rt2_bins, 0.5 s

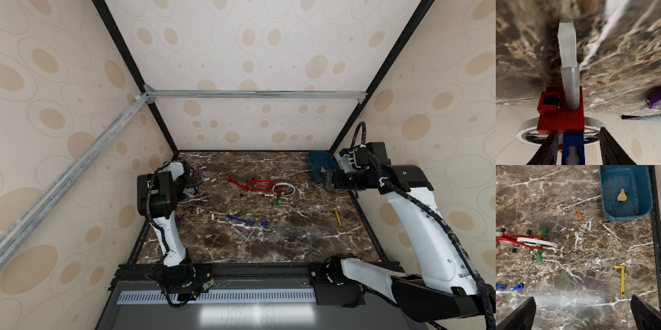R 279 -289 297, 52 4 -85, 0 -100 -5, 93. L 318 457 48, -31 51 -81, -87 -50 2, 39. Camera -55 63 793, 65 -1 -76, -1 -100 1

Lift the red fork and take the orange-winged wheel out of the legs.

0 128 128 128 128 128 128 0 127 128 127 128 129 128 162
